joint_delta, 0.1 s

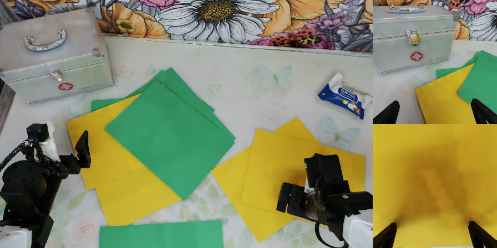R joints 10 92 46 -33 5 21, 284 -267 19, 20 -5 -98, -20 -98 0, 91. L joints 2 89 19 52 0 -2, 387 314 108, 95 2 -31, 4 -100 3, 94. Camera 149 3 772, 40 3 -92, 8 -100 0

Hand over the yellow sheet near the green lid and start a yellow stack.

R498501488507499498488
